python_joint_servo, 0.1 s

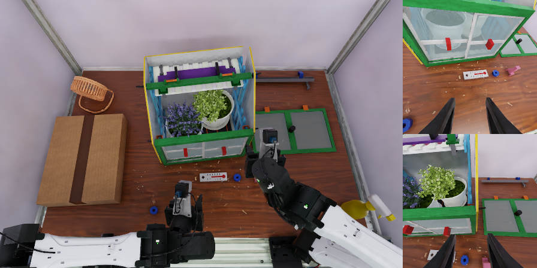R joints 48 56 43 -22 36 26, 271 -149 219, 88 10 -47, 8 -100 -5, 45. L joints -88 73 45 -34 -52 -69, 142 39 149, 79 -26 -55, -19 -96 19, 45. Camera 9 11 875, 42 0 -91, -2 -100 -1
right.servo_j([0.830, 0.976, 0.753, -0.391, 0.629, 0.458])
right.gripper.move(0.045)
left.servo_j([-1.528, 1.275, 0.781, -0.591, -0.913, -1.207])
left.gripper.move(0.045)

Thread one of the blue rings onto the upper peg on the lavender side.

right.servo_j([0.890, 0.943, 0.677, -0.438, 0.676, 0.581])
right.gripper.move(0.046)
left.servo_j([-1.549, 1.229, 0.748, -0.766, -0.883, -1.383])
left.gripper.move(0.046)
